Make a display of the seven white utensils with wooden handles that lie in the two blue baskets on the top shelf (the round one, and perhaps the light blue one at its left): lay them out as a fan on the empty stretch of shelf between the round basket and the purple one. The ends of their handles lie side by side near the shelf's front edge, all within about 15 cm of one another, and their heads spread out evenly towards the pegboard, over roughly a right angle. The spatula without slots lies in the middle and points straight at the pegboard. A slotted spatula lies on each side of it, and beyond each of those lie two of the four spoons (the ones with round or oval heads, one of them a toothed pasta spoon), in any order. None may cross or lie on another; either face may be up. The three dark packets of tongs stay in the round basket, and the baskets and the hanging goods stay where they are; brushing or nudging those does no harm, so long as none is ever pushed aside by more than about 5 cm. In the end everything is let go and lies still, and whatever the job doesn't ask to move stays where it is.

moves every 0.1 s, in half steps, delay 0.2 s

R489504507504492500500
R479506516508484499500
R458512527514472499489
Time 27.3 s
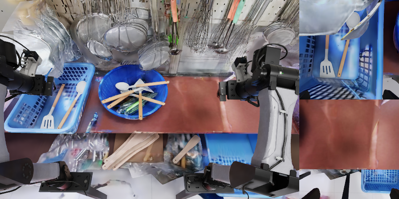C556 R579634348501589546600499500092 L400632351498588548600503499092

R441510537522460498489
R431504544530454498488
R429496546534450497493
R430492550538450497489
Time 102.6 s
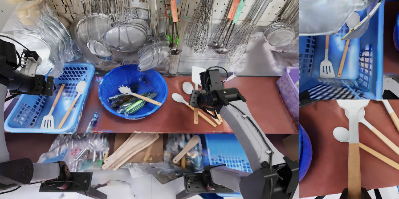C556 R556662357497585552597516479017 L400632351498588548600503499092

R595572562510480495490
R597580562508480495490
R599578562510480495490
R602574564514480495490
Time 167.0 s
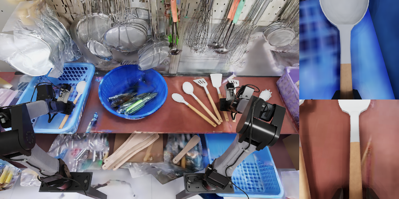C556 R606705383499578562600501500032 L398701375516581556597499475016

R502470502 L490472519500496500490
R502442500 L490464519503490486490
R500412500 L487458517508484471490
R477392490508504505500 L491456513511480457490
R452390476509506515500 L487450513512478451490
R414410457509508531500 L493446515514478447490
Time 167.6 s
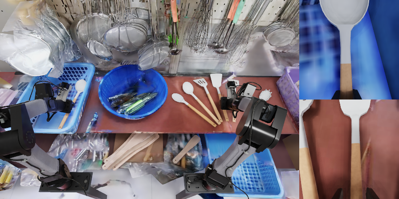C556 R606699383499579562600501500032 L398699376519580557597493479016

R385434445506510544500 L499442516516480445490
R361454441500510554505 L501436516514478445490
R355460444499510556505 L501432516512478445490
R360454453499512556505 L503430514508476447490
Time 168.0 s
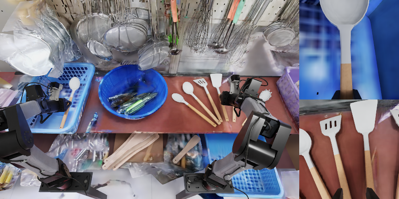C556 R599683380495573568600509498032 L396695375528574562596473490016

R362450455501512556500 L503428512506476445490
R366450457499512556500 L505426510502476446490
R368452457497512556500 L506426505500476446490
R370454456497512558500 L512424497496476446490
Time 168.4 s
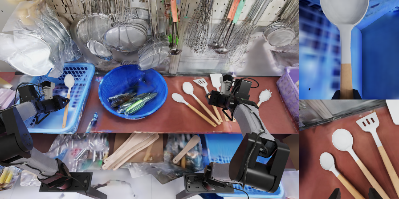C556 R574672372477567570594535497038 L396688375537564567585448503016

R372456456495512559500 L517422489491476445490
R378456454495512559506 L524420476487478445490
R382452459497512556506 L531424465486478447490
R386452461499514556505 L538428453484482451490
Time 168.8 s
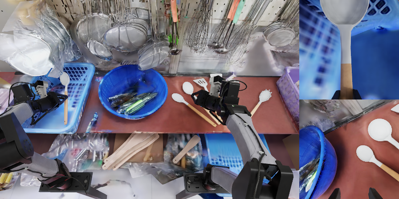C556 R553664366461560570581558496040 L397679374542556571569430515016

R393452467501516556500 L544434444482486453490
R399452470501518556500 L549448434480490457490
R404450474501520558500 L552460428477494460490
R406448474503520560500 L554466425477496466490
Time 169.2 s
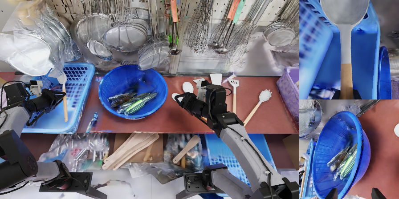C556 R532657356445550567564577495046 L402666368545550574554419523016

R410446475503520560500 L556466425477498468490
R418446479503522560500 L558468425480500472490
R426442484505524560500 L562470425480504474490
R435446487505524558500 L564470427480506478490
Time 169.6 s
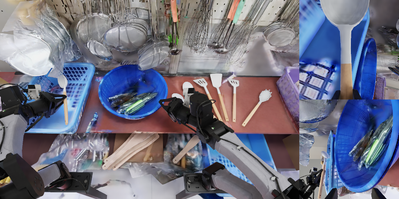C556 R515654349435540564546588491046 L408659360548549573544415529016

R441450491503522556500 L566468426482508479490
R445458492502522554500 L567464430480510482490
R449462492502520552500 L561456433481510484490
R453464490502520550500 L555450437479510488490
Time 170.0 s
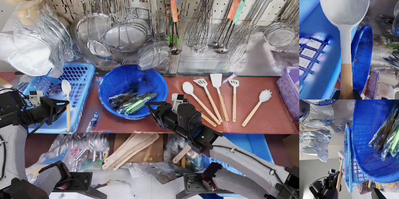C556 R499649342428525565523597488046 L417654347553550569537414534016

R457462489502520550500 L553446437479510490490
R459462489502518548500 L565444437479514490490
R463464487500518548500 L577444436479516488490
R484468497501516538500 L586450451485518487490
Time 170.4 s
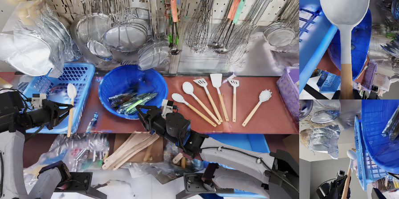C556 R488647337426514566506599486046 L425647339559552562535415538016

R502470504502516530500 L586456469489516485490
R517474511502516522500 L576468492495512486490
R515484507501512516500 L564470519501508486490
R512492503501510512500 L553478538507504487490
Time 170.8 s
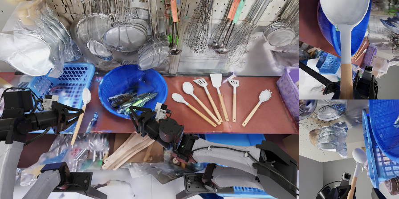C556 R483645336427505568494599486046 L441641329571552548536415538016

R512494503501508512500 L550490548509504487490
R510496501501508510500 L550496552509504487490
R510498501501508510500 L551492556513504487490
R510500501501508508500 L551494562515504489490
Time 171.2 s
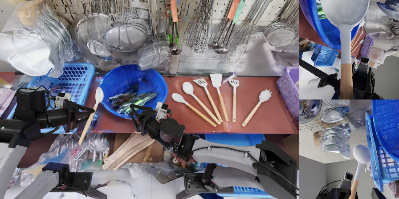C556 R484643336428503569491599487046 L451640330578547542534412535016

R510500501501508508500 L549494564515504489490
R510500501499506508500 L547494564517504489490
R510502499499506508500 L547492564517504487490
R510502499499506508500 L545492565519504486490
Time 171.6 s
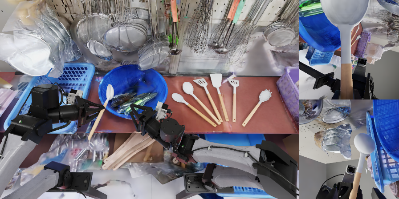C556 R484643336428502569490599487046 L458641334582542539531411532016

R510502499501506508500 L545490565519504486490
R510502499501506508500 L544490567519502484490
R510500499501506508500 L543490565519504484490
R508500501501506508500 L542490567519502484490
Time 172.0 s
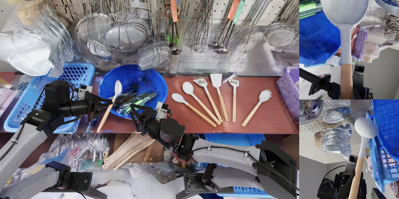C556 R484643336428502569490599487046 L465645343585537537527408529016

R508500501501506508500 L542488567521504484490
R508498499501506508500 L540488567521504484490
R508500501501506508500 L540488567521504482490
R508500501501506508500 L538488567521504482490
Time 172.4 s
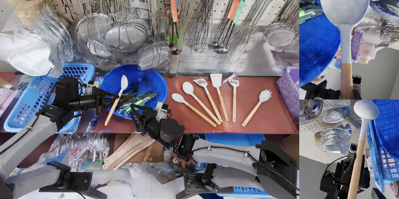C556 R484643336428502569490599487046 L470647352587531538523406525016

R508500499501506508500 L536488567521504482490
R508500499500506506500 L526482548519504486490
R508500501500506506500 L518474529517504489490
R508500501500506506500 L511466515517504491490
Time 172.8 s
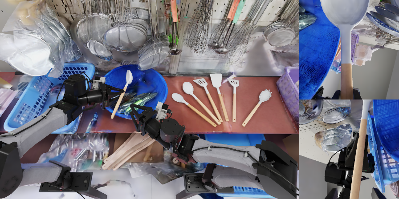C556 R484643336428502569490599487046 L474650361589525538518404522016

R508502499500506506500 L511470513513502493490
R508500499500506506500 L509478511512502495490
R508502501500506506500 L507482511510502495490
R508500499500506506500 L507482511508502497490
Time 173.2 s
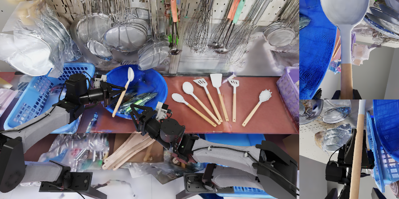C556 R484643336428502569490599487046 L475649363590521538515403518016

R508500501500506506500 L507484511508502497490
R508500501500506506500 L507486511508500497490
R508502501500506506500 L507486511508500497490
R508500499500506506500 L507486511508500497490
R508500499500506506500 L507486511508500497490
R508502501500506506500 L507486511508500497490
R508500501500506506500 L507486511506500498490
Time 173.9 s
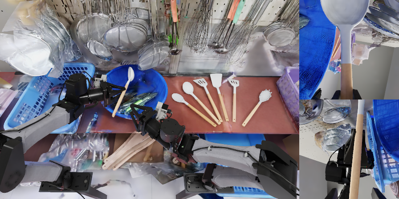C556 R484643336428502569490599487046 L475648363590521538515403518016

R508500499500506506500 L507488509
R508500499500506506500 L505488508
R508500501500506506500 L505488508
R508502501500506506500 L503488508
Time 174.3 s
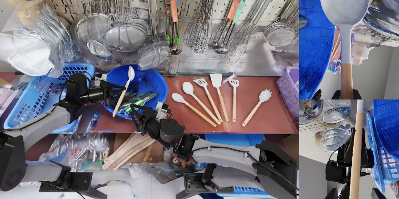C556 R484643336428502569490599487046 L476648363590520538515402516016

R508502499500506506500 L503488508
R508500499500506506500 L503488508
R508500501500506506500 L503488508
R508500501500506506500 L503488508
